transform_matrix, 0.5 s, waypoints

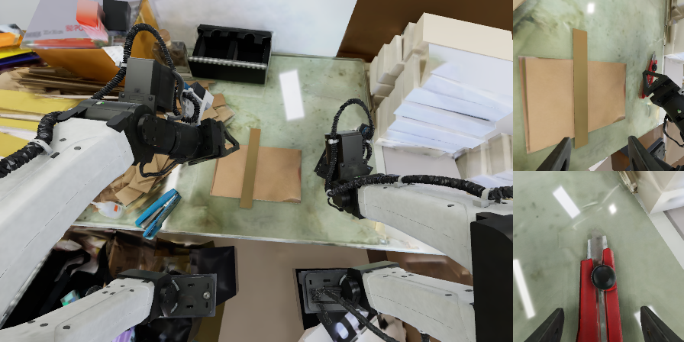R 295 -228 21, 57 -34 -75, -50 -86 2, 70. L 287 66 139, 27 -58 -77, -10 -81 58, 50. Camera 52 8 569, 39 -2 -92, -3 -100 0
right matrix: 0.654 -0.503 0.566 0.295 -0.368 -0.864 -0.342 -0.228 0.661 0.015 -0.750 0.021; gripper: 0.070
left matrix: 0.959 -0.099 0.265 0.287 0.077 -0.811 -0.580 0.066 0.272 0.577 -0.770 0.139; gripper: 0.050

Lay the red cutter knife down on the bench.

right matrix: 0.649 -0.495 0.577 0.298 -0.362 -0.869 -0.338 -0.226 0.669 0.010 -0.743 0.107
left matrix: 0.960 -0.094 0.265 0.287 0.078 -0.815 -0.574 0.066 0.270 0.571 -0.775 0.138
